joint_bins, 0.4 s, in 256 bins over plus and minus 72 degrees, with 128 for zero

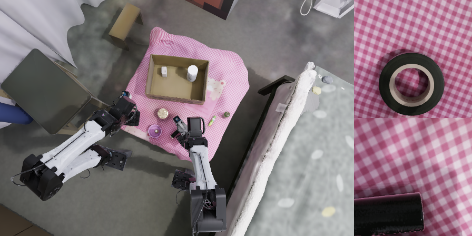R joints 19 82 34 -28 -9 -33, 226 -120 14, 17 24 -96, 81 -59 -1, 61. L joints -21 71 40 -45 -8 -29, 228 169 71, 28 4 -96, 16 -99 1, 85. Camera 154 -94 930, 15 4 -99, 29 -96 0

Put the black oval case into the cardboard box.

128 127 129 124 128 128 54 131 140 119 147 129 131 232
